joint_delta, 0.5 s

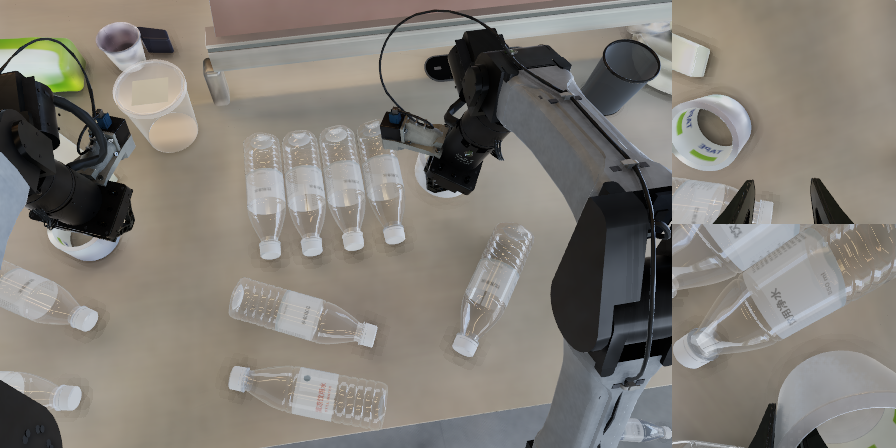R joints 1 123 102 -66 -11 -58, 424 -188 72, 5 20 -98, 86 -50 -6, 15. L joints 7 110 94 -64 4 28, 404 270 121, 18 -5 -98, -36 -93 -2, 41. Camera 101 10 700, 40 -6 -91, -14 -99 0

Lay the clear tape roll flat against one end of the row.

R507493485510501506485 L590596562509539669499
